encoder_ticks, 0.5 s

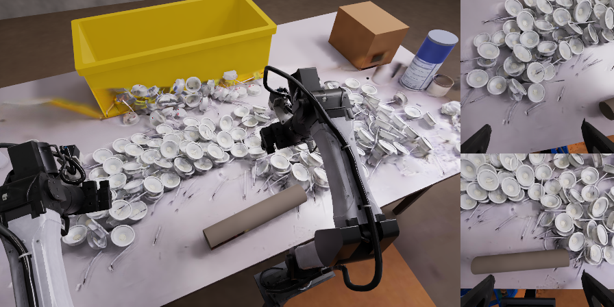R joints -14 79 99 -85 -6 -11, 276 -277 313, 45 2 -89, -1 -100 -2, 92. L joints 2 79 94 -76 7 12, 307 220 298, 48 -10 -87, -21 -98 0, 92. Camera -107 31 874, 56 -24 -79, -39 -92 0
1894,2941,3172,1082,1975,1924,92,2069,2952,3114,1179,2131,2190,92

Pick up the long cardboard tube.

1894,2941,3172,1082,1975,1924,92,1713,3045,2895,1461,2207,2338,92
